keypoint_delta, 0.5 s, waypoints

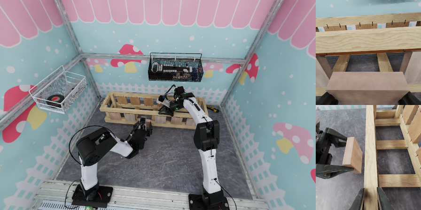R 23 645 563, -82 58 6, 8 1 100, 19. L -83 709 517, 9 14 99, 99 4 -10, 77. Camera 824, 1 72 70, 100 -1 0

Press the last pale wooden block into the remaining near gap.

R500500500501500519498500481 L499492500460488504540495496
